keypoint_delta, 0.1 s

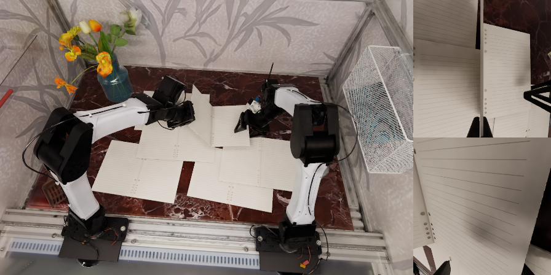R 156 813 531, -51 86 -2, 86 51 -5, 63. L -37 737 543, 50 77 40, 84 -55 0, 2. Camera 860, 2 85 53, 100 -2 0

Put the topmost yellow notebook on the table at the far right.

R489466498497495505486496507 L504506489497496509504492511
